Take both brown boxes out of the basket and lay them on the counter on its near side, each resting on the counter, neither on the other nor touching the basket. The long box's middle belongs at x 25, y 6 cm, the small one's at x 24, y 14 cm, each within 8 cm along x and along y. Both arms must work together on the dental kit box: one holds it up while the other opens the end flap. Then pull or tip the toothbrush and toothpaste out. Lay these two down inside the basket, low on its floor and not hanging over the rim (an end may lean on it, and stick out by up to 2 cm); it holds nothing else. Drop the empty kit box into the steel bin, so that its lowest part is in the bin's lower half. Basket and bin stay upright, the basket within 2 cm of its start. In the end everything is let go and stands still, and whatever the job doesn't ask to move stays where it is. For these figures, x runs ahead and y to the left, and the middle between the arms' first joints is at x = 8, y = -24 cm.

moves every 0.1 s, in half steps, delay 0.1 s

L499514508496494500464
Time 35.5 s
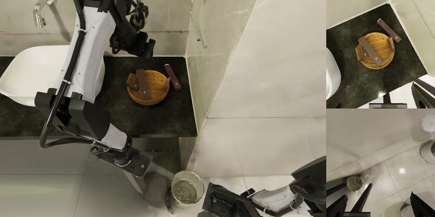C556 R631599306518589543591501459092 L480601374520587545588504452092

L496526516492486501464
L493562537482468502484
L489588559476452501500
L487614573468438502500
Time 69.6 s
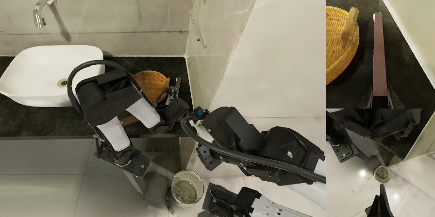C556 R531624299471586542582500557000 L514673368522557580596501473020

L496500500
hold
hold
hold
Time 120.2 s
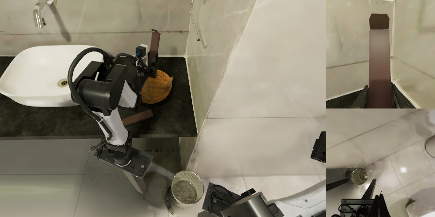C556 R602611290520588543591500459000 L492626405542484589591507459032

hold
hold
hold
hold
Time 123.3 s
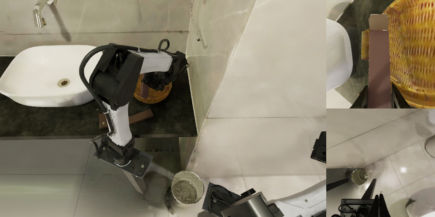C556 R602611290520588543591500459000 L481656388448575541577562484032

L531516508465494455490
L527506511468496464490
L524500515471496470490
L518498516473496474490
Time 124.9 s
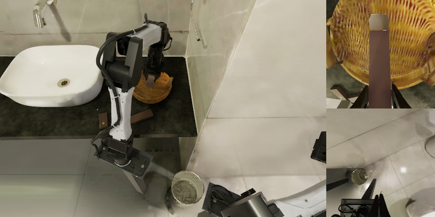C556 R602611290520588543591500459000 L487656394485599497597514482032

hold
hold
hold
hold
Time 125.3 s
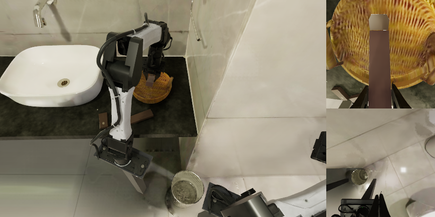C556 R602611290520588543591500459000 L487656394485599497597514481032

L496496501499514506507
L496494501497526512500
L493490505496542520500
L491488507495554524500
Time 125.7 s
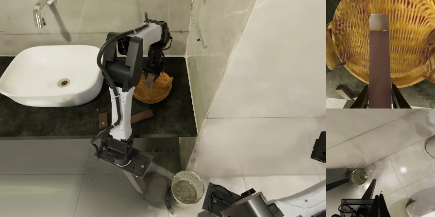C556 R602611290520588543591500459000 L485655394481598496595517472032

L491486507495560528500
L493486507493564527500
L491486509492566529500
L491486509492566529500
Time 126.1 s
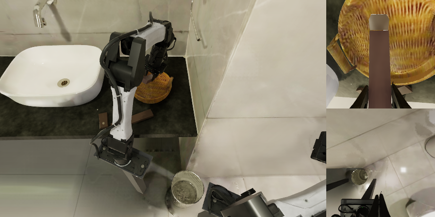C556 R602611290520588543591500459000 L484654395471596499582524449032

L491484509492566531500
L491484507492566531500
L493484507494566532500
L491486505492564533500
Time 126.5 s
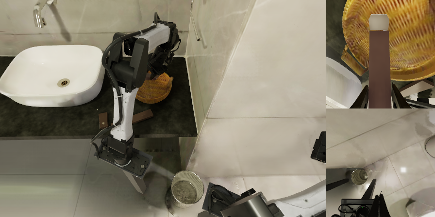C556 R602611290520588543591500459000 L482652396458591506555531422032

L493484505494564533500
L495480505496564532500
L496476503496566532500
L496470503496566532500
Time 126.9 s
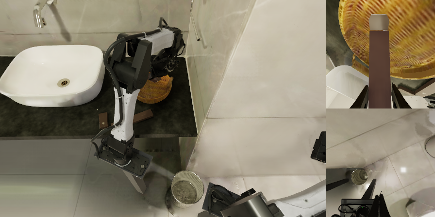C556 R602611290520588543591500459000 L482653398450586515527532409032

L496468503496566532500
L496470503496564534500
L496472501496560532500
L496472500496556530500
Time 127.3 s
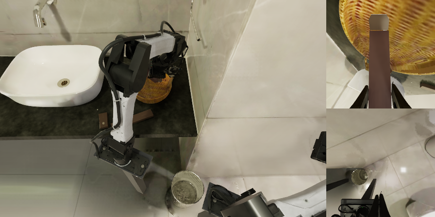C556 R602611290520588543591500459000 L482651401447579531489531405032

L495474495497538524500
L495478491498524516500
L497482492503512508500
L499484492503508504500
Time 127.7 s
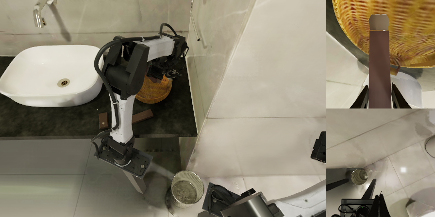C556 R602611290520588543591500459000 L481649402446576536474526407032

L499484492506504503500
L501484492506504503500
L501486494506502501500
L500492496
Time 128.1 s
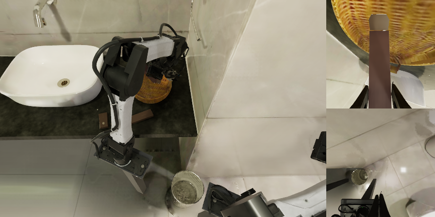C556 R602611290520588543591500459000 L481648401446575538471526408032

hold
hold
hold
hold
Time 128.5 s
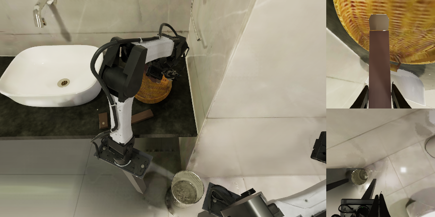C556 R602611290520588543591500459000 L481647401446574539470527408032

hold
R500500500500500500536 L493500495506498485490
R500500500500500500536 L485496490512498471490
R500500500500500500520 L474492481516496452490
L465490477516496439490
L465496473514498433490
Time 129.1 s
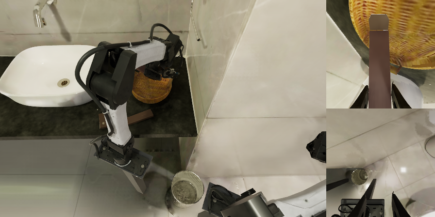C556 R602611290520588543591500459035 L478646399458577548478543412032

L473502471513502429490
R489502511502488500500 L482508470513506427490
R475506519504476500500 L488508468513508425490
R451512538510450501500 L507502459509516427490
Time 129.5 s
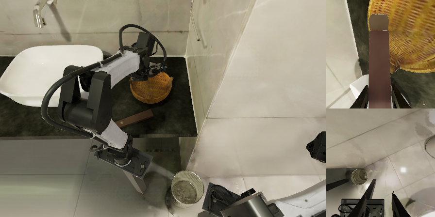C556 R602611291519588544592500461035 L468644395486579560504561421032

R427518555516426502500 L525498449507526428490
R411520564520412500500 L552490436502540432490
R405516567524406501500 L570482424502550434490
R400510560530404500500 L588476408498562437490
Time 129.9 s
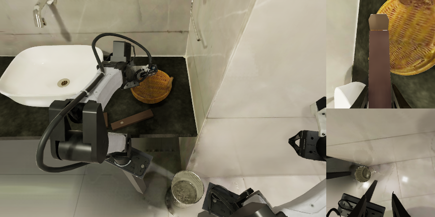C556 R592615299498585553600503499035 L469643385516575564517562424032

R398508556532404500500 L596474395497570439490
R395506547536404500500 L602470394499574441490
R392502539540406503500 L600468392501574444490
R390498529544408503500 L596468391500572448490
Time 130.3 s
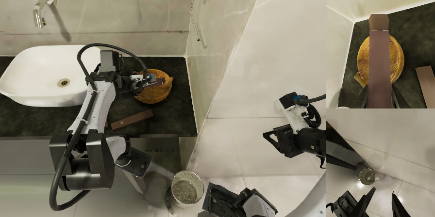C556 R579617306474578556591501541035 L479641370548570554510556418032

R386496524548410506500 L590466390500570450490
R385494514549412510500 L584470392502568454490
R385490504551414512500 L578472395503566458490
R386486494552416517500 L573474396503562462490
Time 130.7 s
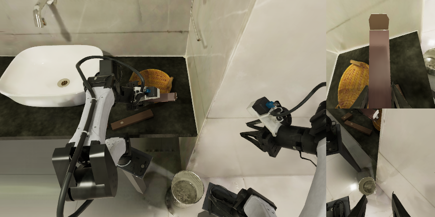C556 R561619310442565550558490581035 L491640350576559527492550414032

R387484488556418519500 L569476398504560466490
R396488491550428520500 L565480395500558468490
R404490494544440520500 L561482395498554469490
R417500504530460518500 L551482414494544471490
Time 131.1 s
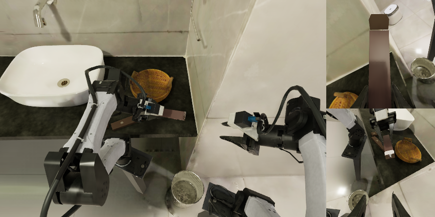C556 R546619311421550536523469592035 L501640333586551501469553421032

R427508507514474516500 L541482431489532474490
R438514508496488516500 L527482461486518480490
R446518509484498514500 L515482478484508486490
R466516502478502511500 L509482489483502488490
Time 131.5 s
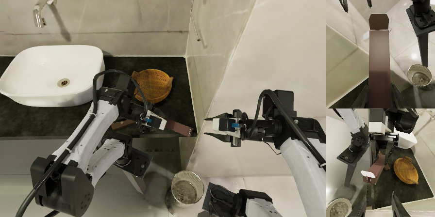C556 R535621316415541532511455588035 L505640326588546489461556426032

R483514492477506507500 L509484491485502488490
R495510493483504504500 L509484493485502488490
R497508496490502503500 L507484493487502488490
R497508496492502501500 L507486495489502491490
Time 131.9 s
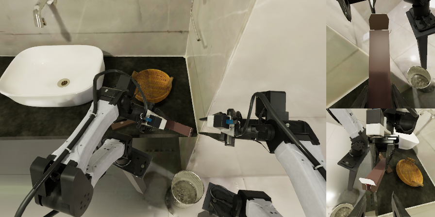C556 R534621316414541531514462591035 L506639325589544488462554425032

R497508496494500501500 L504490497493502493490
R497508496 L502494498495500495490
R498504498
hold
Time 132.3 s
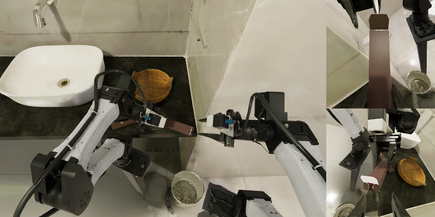C556 R533622315414542530515465592035 L507638325590541485464554424032

hold
hold
hold
R495504505
R489506511
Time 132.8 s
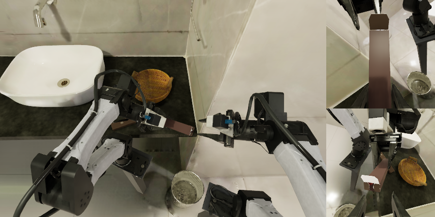C556 R533622315414542530515464592035 L507637325590540485464554424032

R486512514
R486514514494502499500
R493514509492504499500
R498510504492504499500
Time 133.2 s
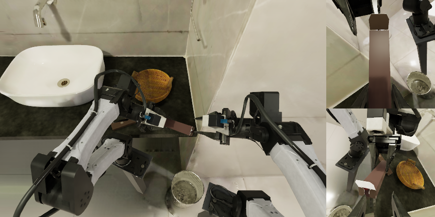C556 R531624318414541530513462591035 L507638325590540485464554424032

R502506502494504499500
R502502502
hold
hold
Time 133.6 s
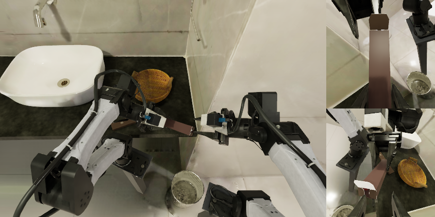C556 R531624318414542530515464592035 L507638325590540485464554424032

R500500502
R496498501
R494498503
R494500503
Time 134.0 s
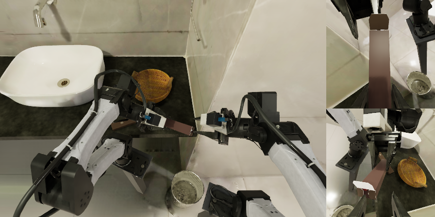C556 R530624318414542530515464592035 L507638325590540485464554424032

R493504505
R493506505
R496506503
R498504504
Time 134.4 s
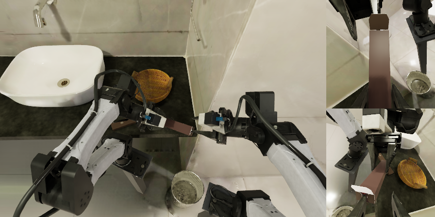C556 R529625318414542530515464592036 L506638325590541486463553424032

hold
L502496498
L502496498
L500496498
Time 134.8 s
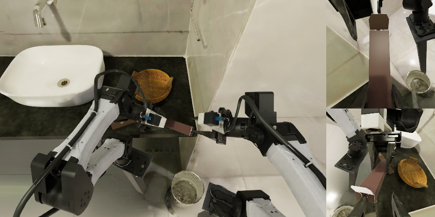C556 R529625319415542531515464592036 L506638325590542486463553423031

hold
L502496498
L502496498
L500496498
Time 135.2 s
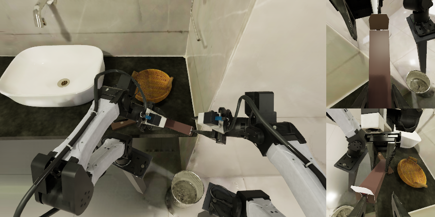C556 R529625319415542531515464592036 L506638325590542486464553423031

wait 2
L502496498
R500494502 L502496498
R501492504
R503488504
R505486505
R510482503 L500496498
R512478501 L500496498
R516476504
